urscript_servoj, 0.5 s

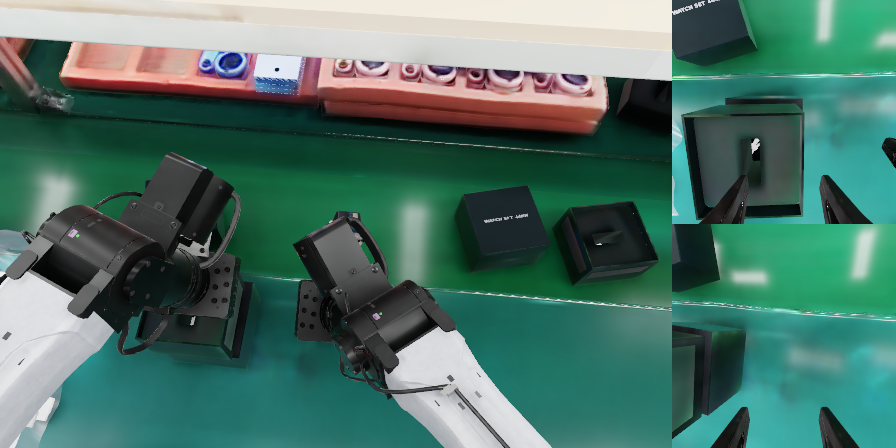R joints 37 87 66 -43 -2 34, 288 -10 133, 33 29 -90, 10 -96 -27, 51. L joints -23 83 79 -71 -5 -21, 282 129 193, 28 -2 -96, -2 -100 1, 52. Camera 85 -41 769, 45 4 -89, 9 -100 0
servoj([0.6451, 1.5174, 1.1519, -0.7536, -0.0270, 0.5876]) # right
rq_move(117) # right
servoj([-0.3934, 1.4478, 1.3866, -1.2471, -0.0837, -0.3642]) # left
rq_move(114) # left

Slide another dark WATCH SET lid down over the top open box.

servoj([0.6452, 1.7903, 1.5552, -0.8841, -0.0305, 0.5002]) # right
rq_move(115) # right
servoj([-0.0978, 1.5690, 1.5249, -1.2605, 0.0488, -0.1118]) # left
